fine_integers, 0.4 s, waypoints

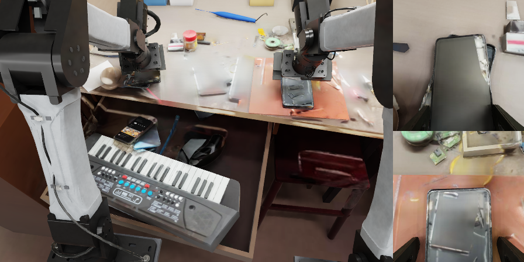R 499 -155 25, 52 -2 -85, 0 -100 2, 91. L 508 267 29, 58 15 -80, 25 -97 0, 73. Camera -85 -5 560, 57 14 -81, 14 -99 -8
49911,-15511,2521,30073,70,8450,9101,50789,26714,2922,-28838,-3589,-9560,7339

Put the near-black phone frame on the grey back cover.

50011,-15941,6750,29903,10,9666,9188,51075,26754,5466,-28674,-3636,-10251,6248
